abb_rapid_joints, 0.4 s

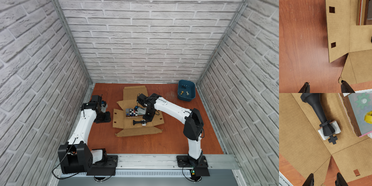R joints 49 114 101 -75 0 -17, 256 -9 127, 0 3 -100, 91 -42 -1, 32. L joints 4 72 59 -67 9 1, 235 290 147, 18 -14 -97, 3 -99 15, 40. Camera -124 64 901, 63 -1 -78, 0 -100 1
T_ROB_R: MoveAbsJ [48.7,114.3,101.4,-75.3,-0.5,-16.6], vmax, fine, tool0;
T_ROB_R: g_MoveTo 32.5;
T_ROB_L: MoveAbsJ [4.4,71.8,59.3,-67.1,8.8,0.7], vmax, fine, tool0;
T_ROB_L: g_MoveTo 40.3;

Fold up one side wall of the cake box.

T_ROB_R: MoveAbsJ [44.2,103.6,87.2,-67.7,-4.2,2.0], vmax, fine, tool0;
T_ROB_R: g_MoveTo 27.4;
T_ROB_L: MoveAbsJ [2.0,69.8,53.7,-69.0,11.8,-6.8], vmax, fine, tool0;
T_ROB_L: g_MoveTo 36.5;
